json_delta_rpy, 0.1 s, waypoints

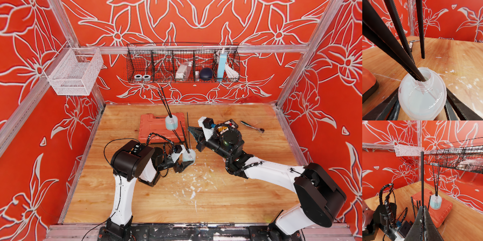R 346 29 262, 63 78 1, 78 -63 0, 2. L 343 35 40, 40 -90 -18, -91 -40 0, 68. Camera -130 69 877, 65 0 -76, 0 -100 0

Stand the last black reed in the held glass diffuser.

{"right": {"position": {"x": -2.3, "y": -1.1, "z": -8.9}, "rotation": {"roll": -1.4, "pitch": 1.6, "yaw": 0.3}, "grip": 0.00}, "left": {"position": {"x": 2.2, "y": 2.0, "z": 0.0}, "grip": 0.64}}
